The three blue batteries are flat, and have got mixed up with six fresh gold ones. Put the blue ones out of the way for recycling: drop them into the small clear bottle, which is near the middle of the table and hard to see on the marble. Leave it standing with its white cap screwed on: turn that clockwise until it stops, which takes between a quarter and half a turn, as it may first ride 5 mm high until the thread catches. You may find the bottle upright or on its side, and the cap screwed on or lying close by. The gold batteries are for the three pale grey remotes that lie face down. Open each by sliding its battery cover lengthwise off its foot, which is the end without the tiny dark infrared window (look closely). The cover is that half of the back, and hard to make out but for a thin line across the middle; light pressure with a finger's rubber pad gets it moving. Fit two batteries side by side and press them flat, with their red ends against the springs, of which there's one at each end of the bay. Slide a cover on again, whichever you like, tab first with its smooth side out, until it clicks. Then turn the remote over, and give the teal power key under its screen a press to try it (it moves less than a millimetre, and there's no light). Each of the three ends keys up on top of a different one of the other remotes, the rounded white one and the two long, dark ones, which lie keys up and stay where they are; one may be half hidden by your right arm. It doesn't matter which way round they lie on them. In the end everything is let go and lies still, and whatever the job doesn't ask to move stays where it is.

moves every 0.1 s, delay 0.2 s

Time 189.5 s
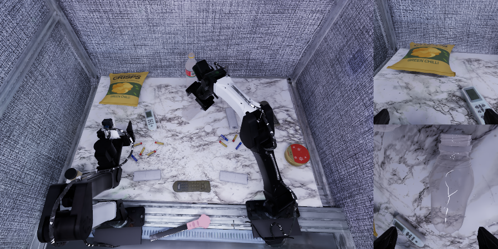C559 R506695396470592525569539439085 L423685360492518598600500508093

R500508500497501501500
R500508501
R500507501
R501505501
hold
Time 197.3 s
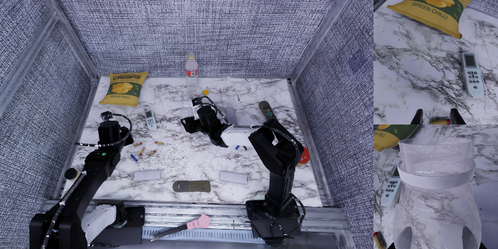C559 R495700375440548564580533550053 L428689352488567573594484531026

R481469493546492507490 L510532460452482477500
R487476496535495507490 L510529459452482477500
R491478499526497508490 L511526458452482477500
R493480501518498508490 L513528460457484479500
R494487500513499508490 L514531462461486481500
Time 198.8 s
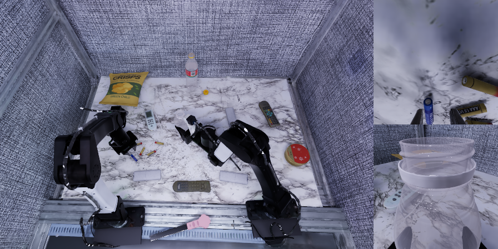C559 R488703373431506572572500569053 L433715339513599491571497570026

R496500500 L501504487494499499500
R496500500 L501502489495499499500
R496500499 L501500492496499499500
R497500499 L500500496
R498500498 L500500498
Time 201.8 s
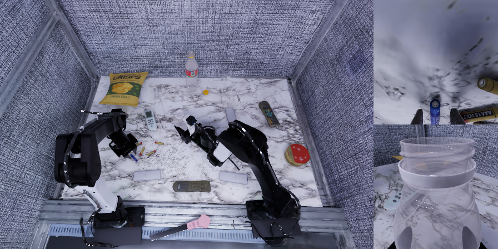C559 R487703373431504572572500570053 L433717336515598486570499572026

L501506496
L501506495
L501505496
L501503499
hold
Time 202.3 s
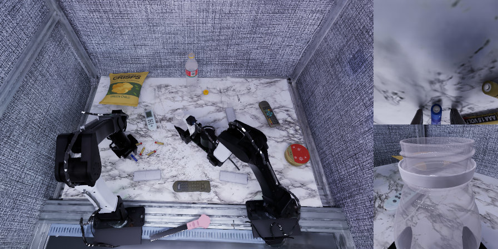C559 R487703373431504572572500570053 L433719336515598486570500572026

hold
hold
hold
hold
L500500499499500500474
L500500499500500500474
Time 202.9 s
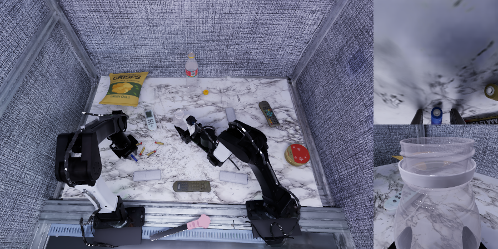C559 R487703373431504572572500570053 L433719336515598486570500572026

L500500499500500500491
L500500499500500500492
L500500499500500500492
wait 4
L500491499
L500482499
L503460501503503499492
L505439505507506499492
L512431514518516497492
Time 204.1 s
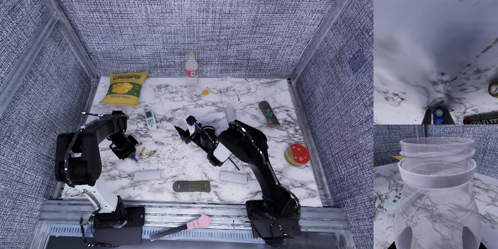C559 R487703373431504572572500570053 L433718334515597483570501572009

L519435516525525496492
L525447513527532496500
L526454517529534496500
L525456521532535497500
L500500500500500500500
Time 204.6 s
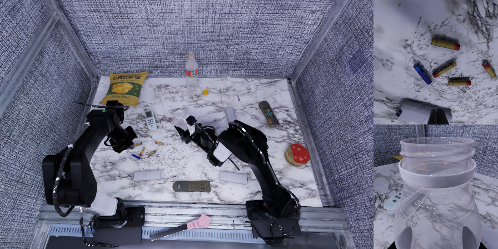C559 R487703373431504572572500570053 L439698338518598504583482553000

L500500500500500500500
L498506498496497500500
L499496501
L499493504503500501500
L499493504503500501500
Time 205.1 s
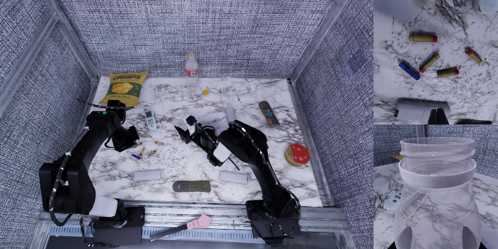C559 R487703373431504572572500570053 L442695338522597508588477541000

L499493504503500501518
L499493504503500501518
L499493504503500501513
L499493504503500501500
L499493504503500501500
L499494503
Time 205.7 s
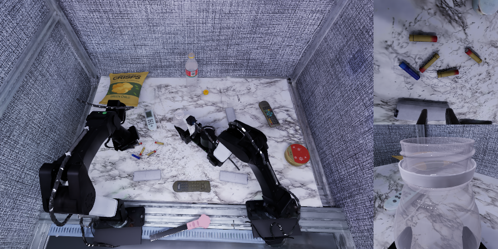C559 R487703373431504572572500570053 L442695338522597508588477541017

L499496503
L499499501
hold
hold
hold
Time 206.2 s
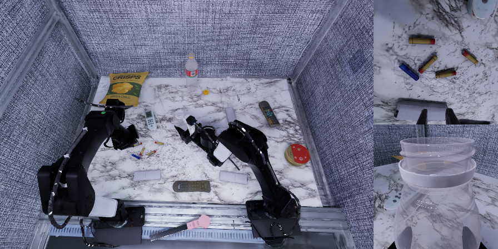C559 R487703373431504572572500570053 L442693339521597510588476540017

L498504499497495500508
L496507498494490500508
L491514496488478500500
L487521495482469499500
L483527494477461499500
L483529492475458500500
L486533492478463500500
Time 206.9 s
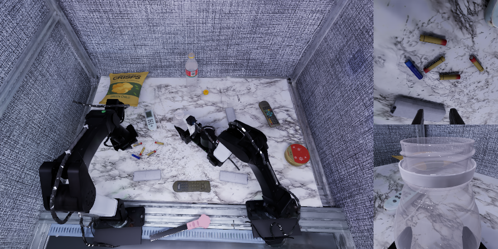C559 R487703373431504572572500570053 L439697339520598504576482563025

L489537491481468500500
L493538492487478500500
L496539493492487500500
L499533494495493500500
L499527496497496500500
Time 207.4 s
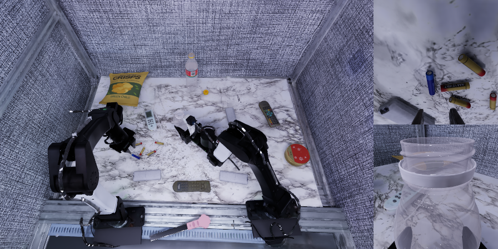C559 R487703373431504572572500570053 L435707338520598492551497586025

L499520497497497500500
L499515495497498500500
L499513494496498500500
L499512492495498500500
L500512491495498500500
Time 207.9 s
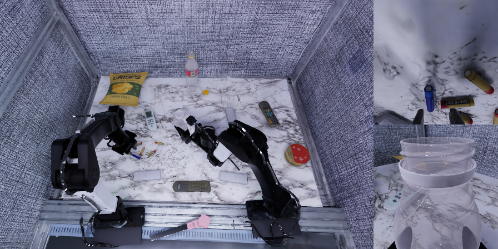C559 R487703373431504572572500570053 L435712339520598494548496588025

L500512490494499500500
L499510491495499500500
L499506495497499500500
L499502497
hold
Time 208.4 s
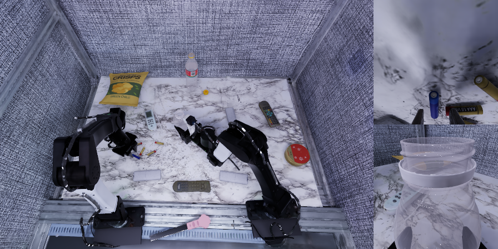C559 R487703373431504572572500570053 L435715337520598490547499588025

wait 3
L500502500
L500504500500499500500
L500506500
L500508500500498500500
L500509500
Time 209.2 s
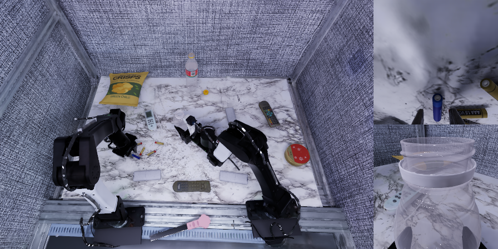C559 R487703373431504572572500570053 L434716337520598490546500589025

L500510501
L500506502
L500503503
L500501502
hold
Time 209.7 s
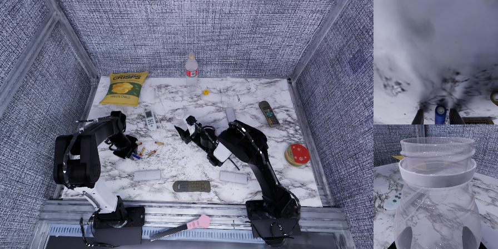C559 R487703373431504572572500570053 L434719336520597489545501589025

hold
hold
hold
L500501500500500500475
L500500500500500500475
L500500500500500500491
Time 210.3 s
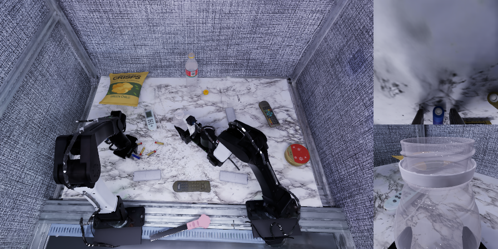C559 R487703373431504572572500570053 L434719337520598490545500589009

L500500500499500500492
L500500500499500500492
hold
hold
hold
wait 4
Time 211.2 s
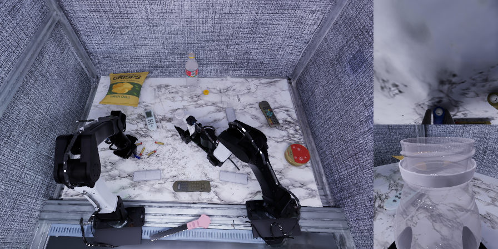C559 R487703373431504572572500570053 L434719337520597489545501589009

hold
L500490500
L500480500
L504458502505505500492
L507439506510510499492
L513433510519521498492
L519437512526531497492
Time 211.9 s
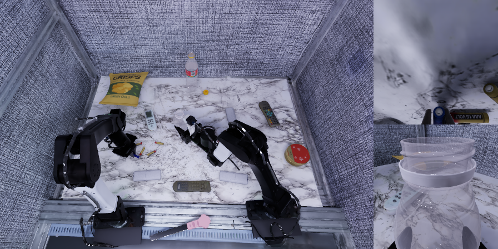C559 R487703373431504572572500570053 L434712338520598490546500589009

L525450510529538497492
L527457511530541497492
L528459516533542498492
L528459518535543499492
L529459521538543501492
